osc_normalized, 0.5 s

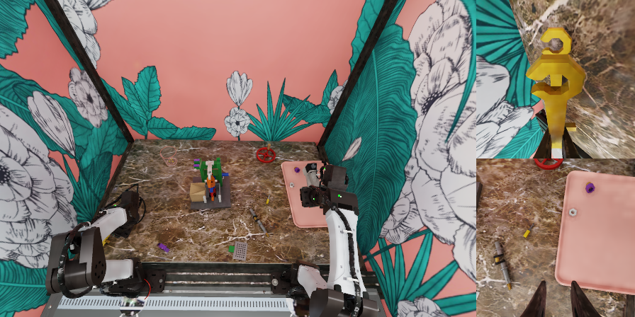R 267 -327 222, 56 10 -82, 17 -99 -1, 25. L 170 460 46, -6 72 -69, -16 -69 -70, 12. Camera -122 -60 910, 63 -1 -78, 1 -100 2

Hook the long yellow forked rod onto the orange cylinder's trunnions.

[0.000, 0.000, 0.000, 0.000, 0.000, 0.000, 0.46, 0.005, 0.003, 0.094, 0.002, -0.006, 0.000, 1.00]
